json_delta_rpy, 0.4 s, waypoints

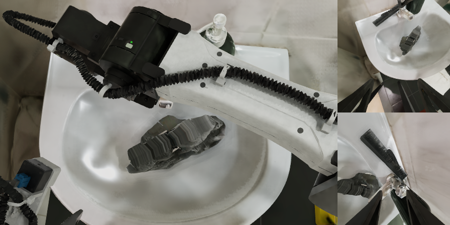R 399 49 80, 42 -17 -89, 70 -56 44, 49. L 217 238 85, 48 -43 -76, -66 -75 1, 87. Camera 148 77 663, 27 -6 -96, -21 -98 0

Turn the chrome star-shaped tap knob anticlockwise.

{"right": {"position": {"x": 15.8, "y": -24.6, "z": -9.9}, "rotation": {"roll": -0.9, "pitch": 3.2, "yaw": -1.9}, "grip": 0.51}, "left": {"position": {"x": 0.0, "y": -0.1, "z": 0.2}, "rotation": {"roll": 0.0, "pitch": -0.1, "yaw": 0.0}, "grip": 0.94}}
